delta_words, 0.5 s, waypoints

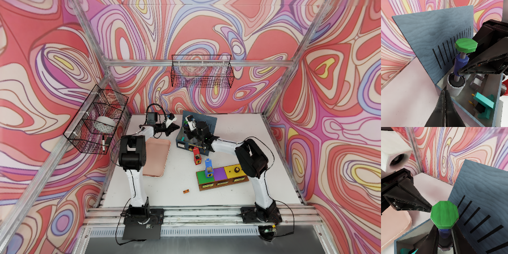R -26 738 609, -59 31 74, 78 1 62, 20. L -88 755 619, 86 37 35, 37 0 -93, 0. Camera 886, 0 77 64, 100 0 0

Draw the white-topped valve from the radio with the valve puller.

R right 4 down 30 near 4 tipnear 3 tipright 3 close 17 L right 10 down 25 away 2 tipnear 1 tipleft 1
